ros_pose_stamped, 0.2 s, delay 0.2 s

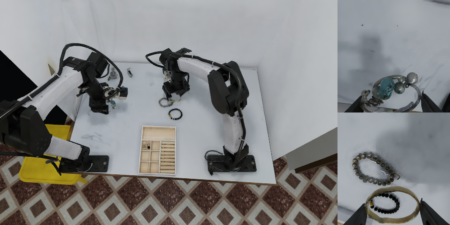R 306 -74 63, -5 7 -100, 45 -89 -8, 63. L 221 218 133, 0 -10 -99, -99 -12 1, 68. Camera -196 -45 872, 46 0 -89, 0 -100 0
right_pose: {position: {x: 0.3063, y: -0.0739, z: 0.0631}, orientation: {x: -0.972, y: -0.232, z: 0.019, w: 0.038}}
right_gripper: {position: 0.0632}
left_pose: {position: {x: 0.2207, y: 0.2182, z: 0.1325}, orientation: {x: 0.748, y: -0.662, z: 0.035, w: 0.037}}
left_gripper: {position: 0.0677}

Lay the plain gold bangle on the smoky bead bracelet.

right_pose: {position: {x: 0.3114, y: -0.0616, z: 0.0751}, orientation: {x: -0.908, y: -0.418, z: 0.007, w: 0.018}}
right_gripper: {position: 0.0574}
left_pose: {position: {x: 0.2207, y: 0.2184, z: 0.1328}, orientation: {x: 0.748, y: -0.661, z: 0.035, w: 0.037}}
left_gripper: {position: 0.0626}
